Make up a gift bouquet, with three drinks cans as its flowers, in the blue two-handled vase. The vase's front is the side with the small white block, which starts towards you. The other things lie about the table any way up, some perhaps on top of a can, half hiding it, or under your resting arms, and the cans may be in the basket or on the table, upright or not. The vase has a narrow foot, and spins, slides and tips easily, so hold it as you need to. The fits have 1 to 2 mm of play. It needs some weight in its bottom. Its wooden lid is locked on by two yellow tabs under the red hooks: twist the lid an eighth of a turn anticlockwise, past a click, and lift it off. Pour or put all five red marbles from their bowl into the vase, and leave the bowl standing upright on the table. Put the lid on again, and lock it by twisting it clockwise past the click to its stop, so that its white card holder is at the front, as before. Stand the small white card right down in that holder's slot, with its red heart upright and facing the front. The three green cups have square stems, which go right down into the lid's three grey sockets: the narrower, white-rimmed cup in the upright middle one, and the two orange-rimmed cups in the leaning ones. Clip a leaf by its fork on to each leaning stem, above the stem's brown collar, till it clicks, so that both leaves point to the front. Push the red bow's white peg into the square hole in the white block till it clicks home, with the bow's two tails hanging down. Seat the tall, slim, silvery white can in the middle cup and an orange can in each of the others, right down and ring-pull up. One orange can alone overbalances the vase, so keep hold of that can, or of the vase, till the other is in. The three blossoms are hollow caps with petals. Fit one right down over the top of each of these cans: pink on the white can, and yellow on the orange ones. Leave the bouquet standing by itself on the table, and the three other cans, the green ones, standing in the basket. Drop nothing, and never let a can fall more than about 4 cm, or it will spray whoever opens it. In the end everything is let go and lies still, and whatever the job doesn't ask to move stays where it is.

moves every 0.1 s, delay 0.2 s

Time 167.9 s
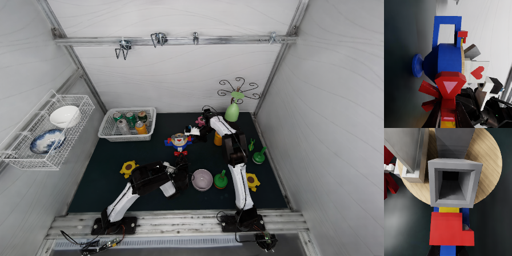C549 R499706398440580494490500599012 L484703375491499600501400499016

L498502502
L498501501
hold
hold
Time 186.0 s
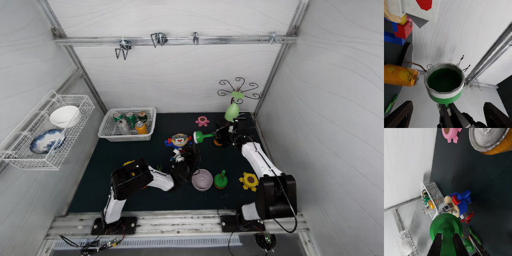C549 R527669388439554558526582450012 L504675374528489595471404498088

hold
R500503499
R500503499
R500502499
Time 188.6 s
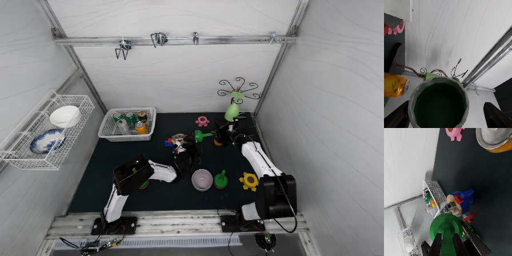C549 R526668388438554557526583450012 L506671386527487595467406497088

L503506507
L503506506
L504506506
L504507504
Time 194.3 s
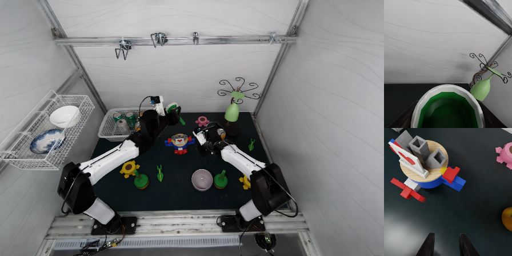C549 R508689378462577551580500560029 L479636398543513590588470463066

L501535508503500525490
L498534508502499518490
L498534506501499511490
L499535506500499507490
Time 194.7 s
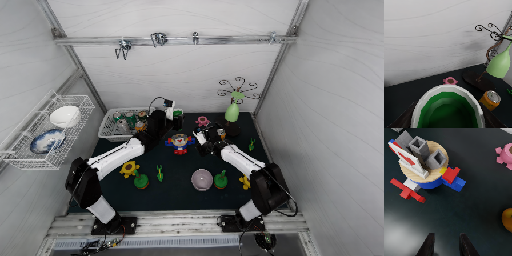C549 R508689378462577551580499560029 L481644400541522588591494459066

L500531505499498505490
L500525505500498504490
L500516504500498503490
L499512505501498502490
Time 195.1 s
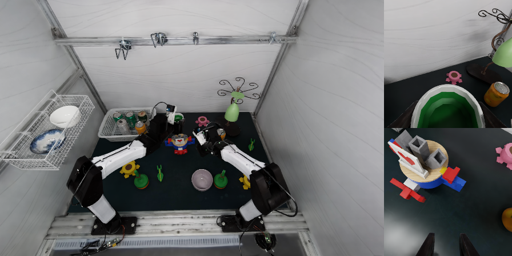C549 R508689378462577551580499560029 L481652400540526588591498459066

L499510505
L499511504500499503490
L499512504499499503490
L499513504499499503490
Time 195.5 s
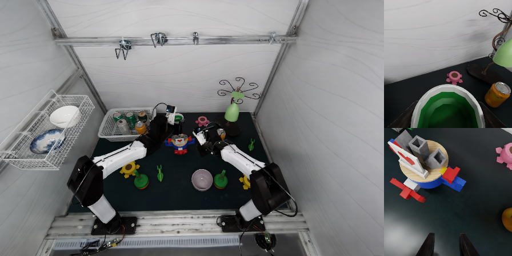C549 R508689378462577551580499560029 L481652400540524588591498459066

L500512503499499503490
L500509502
L499503501
hold
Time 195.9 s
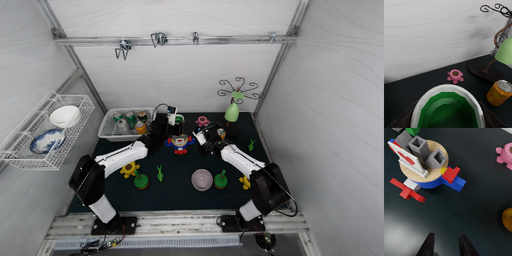C549 R508689378462577551580499560029 L481655400539527588591500459066

L499498500
L500498500
L500498500
L500498500
L500498500
hold
hold
hold
hold
L501498499
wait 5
L501499500
L501501499
L502502499
L503503499
L503505499499501500490
L504507499
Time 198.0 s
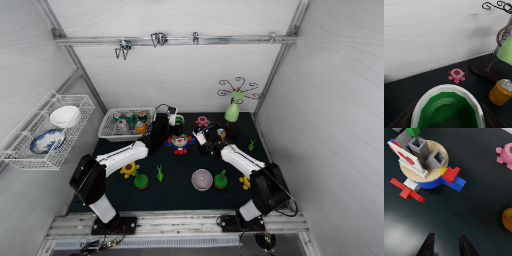C549 R508689378462577551580499560029 L481655401539526588592501460066

L503507499
L503507499
L503507499
L503507499
L503507499
L503507499
L503507499
L503506499
L502505500
L501502500
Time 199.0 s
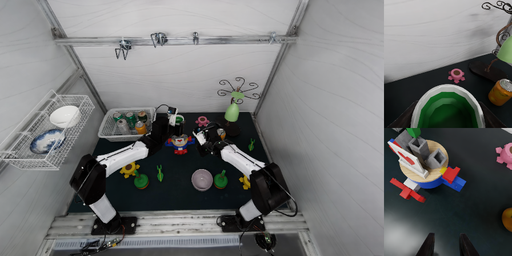C549 R508689378462577551580499560029 L481656400539527588591501460066

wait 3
L500501500
hold
L500503500499500501490
L501503500
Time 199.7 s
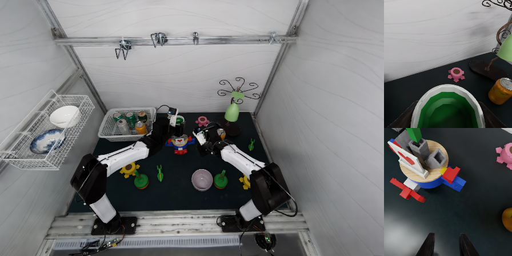C549 R508689378462577551580499560029 L481657400539527588591501460066

L501505501
L501506501
L501506501
L500507501
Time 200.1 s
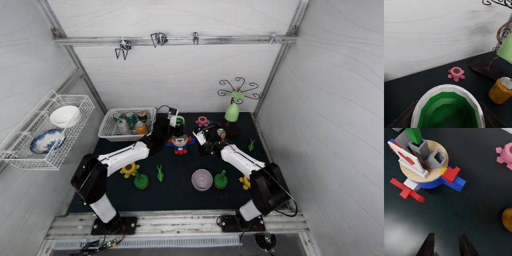C549 R508689378462577551580499560029 L481658401539528588591501459066

L500509501501500500490
L500510501
L499507501
L499505501
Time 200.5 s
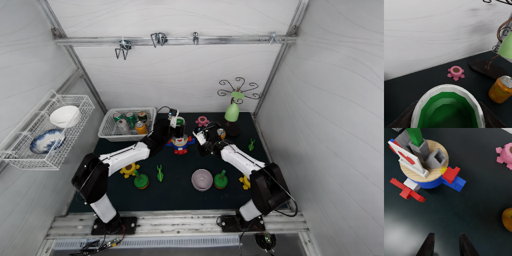C549 R508689378462577551580499560029 L482661400539528588591501459066

L499504501
L499504501
L499506501
L499506501
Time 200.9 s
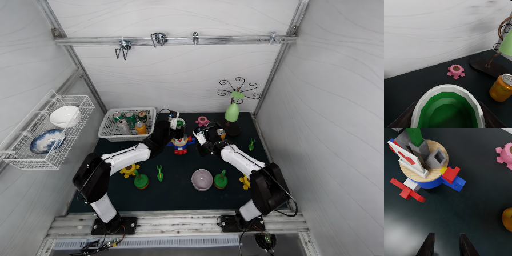C549 R508689378462577551580499560029 L482663400539528588591501459066

L499506500
L499506501
L499505501
L499505501
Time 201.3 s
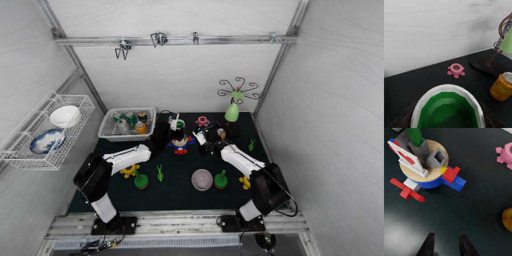C549 R508689378462577551580499560029 L481665400539528588591501459066

L499504501
L499503501
L499503501
L499503501
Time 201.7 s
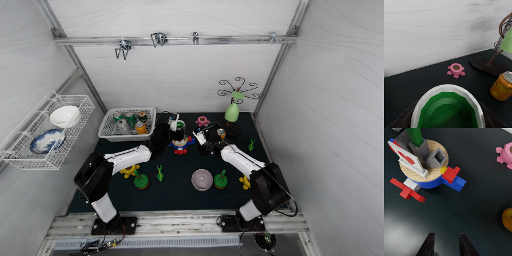C549 R508689378462577551580499560029 L481665400539527588591500459066

L499503501
L499503501
L499503501
L499503500
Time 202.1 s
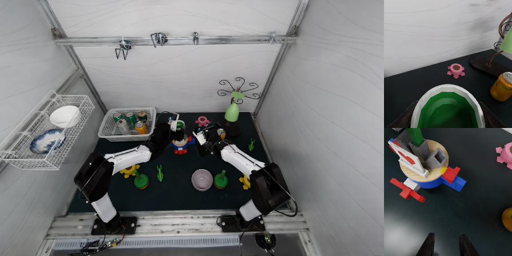C549 R508689378462577551580499560029 L482665400539527588591500459066

L499503500
L499503500
L500503500
L500503500
L500503500
L500503500
L500503500
L500503500
L500503500
L500503500
L500503500
L500503500
L500502500
L500500500500500500490
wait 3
L500500500500500500519
L500500500500500500519
L500500500500500500517
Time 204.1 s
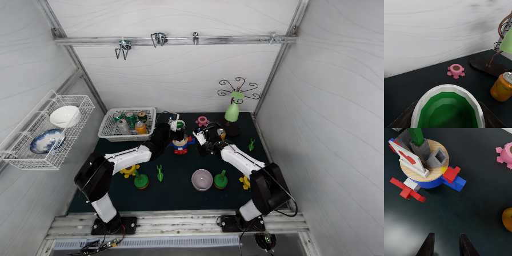C549 R508689378462577551580499560029 L482665400539526588591501459067

L499495499
L499491499
L499491499
L497489496
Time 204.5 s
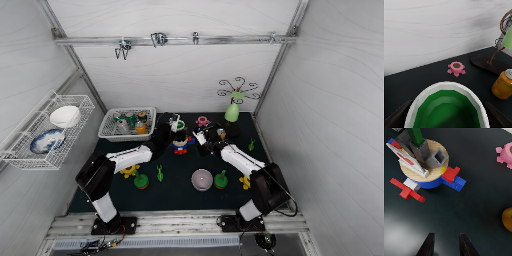C549 R508689378462577551580499560029 L482668400539528588591502459084

L495487492
L492486486
L490483482
L488482477501499498500
L488483474
L487485475499497498500
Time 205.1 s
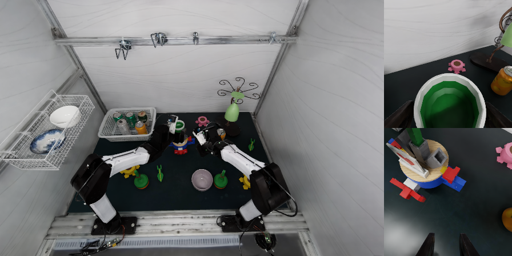C549 R508689378462577551580499560029 L479666396539528587591502458084

L485486478498496499500
R498500499 L480477489497493498500
R496500499 L474470496497491497500
R486498499502498501500 L473469504497490498500
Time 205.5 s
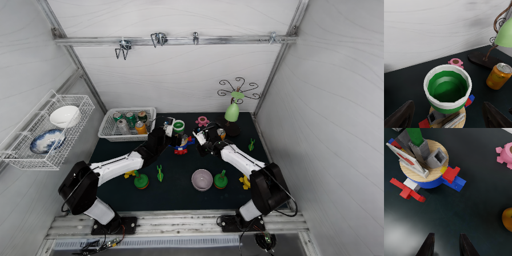C549 R508689378462577551580499560029 L476662389539529587591501459084

R476496498504497501500 L475466509498490499500
R460493494506495503505 L468459518501490499500
R450489492509494505505 L463454523503490499500
R441486488510493507507 L462452523504491499500
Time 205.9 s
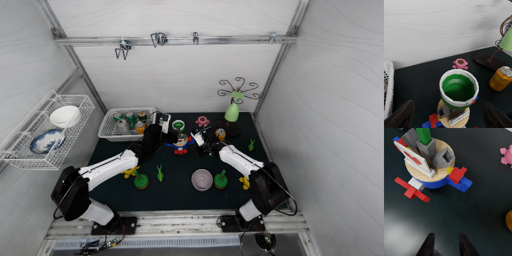C549 R502690376461577550577498564031 L470655390533532589594501465084

R436485485511493508505 L467451520505493499500
R434485479510493509500 L477458512505496500500
R433484476510493511500 L484465506504497499500
R433481470510492512500 L491477502
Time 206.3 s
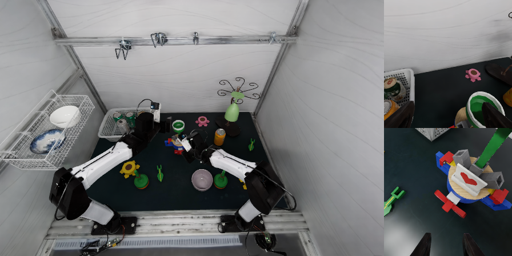C549 R482689367452572549568496573038 L459643398523528593597501475084

R433479466510492514500 L494483500
R434478459509492515500 L495485500
R436478455507492515500 L496485500
R442480455506493515500 L496484500
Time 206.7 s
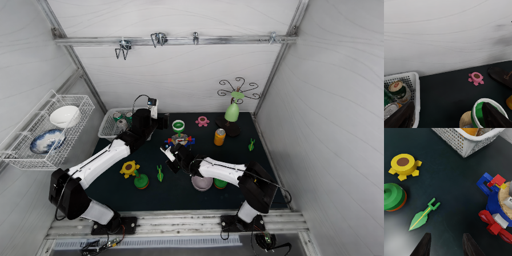C549 R462687352439565546558496582038 L458641399522529593597501476084

R447480458505494515500 L496483500503500499500
R454481470504496514500 L496484500503500499500
R459483479503498512500 L498488499
R467484494503500510500 L499493498
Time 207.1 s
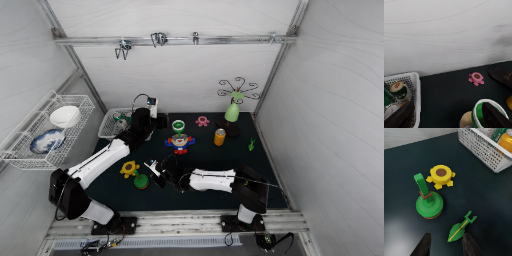C549 R446687335429559540547497588038 L457639399522528593597501476084

R473485502503501509500 L500497499
R479485506502502508500
R483485507502502508500
R485483506502502508500
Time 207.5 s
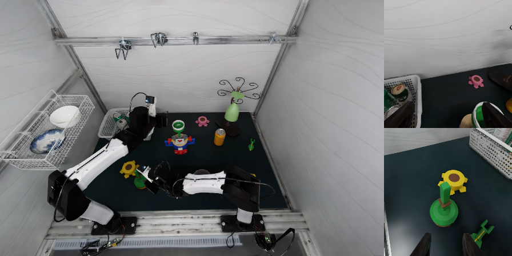C549 R440689332428557539546497589038 L457637399523526594597501476084

R488482505502501508500
R489481504502501507500
R489481504501501507500
R489482504501501507500
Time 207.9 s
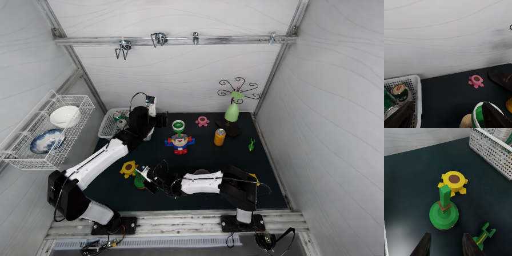C549 R439689333427556540546498589038 L457637399523526594597501476084

R490482503501501507500
R492486503501501506500
R495491502501501504500
R497496501
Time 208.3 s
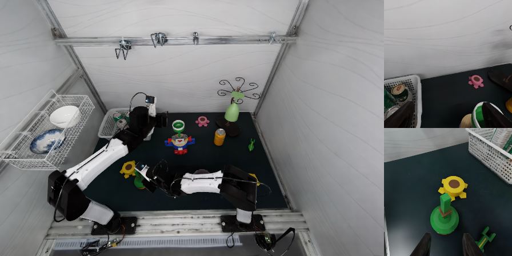C549 R437686333425553540547499588038 L457637399523526594597501476084

hold
hold
hold
hold
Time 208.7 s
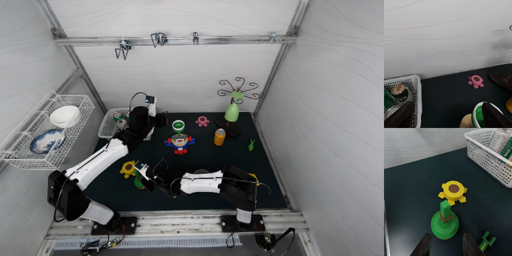C549 R436685334424551541548500588038 L457637399523526594597501476084

hold
R498499498500495501500
R495498497500490503500
R496497498501482507500
R498498498502476509500
R508503501504470511500
R514505499505464513500
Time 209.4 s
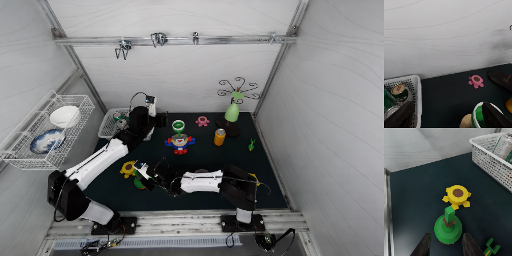C549 R435682335417545534539503592038 L457637399523526594597501476084

R516506497507464513500
R515504495508465513500
R510504490507471511500
R507505489506476509500
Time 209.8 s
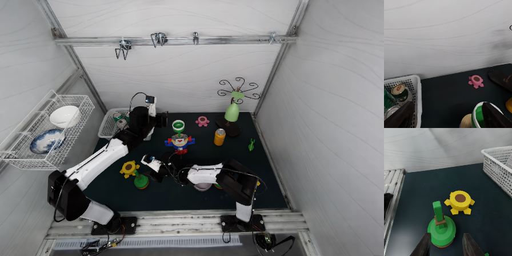C549 R440684341407535512515504599038 L457637399523526594597501476084

R501507487504483505500
R497509488502489502500
R497508491501493501500
R496504494501495501500
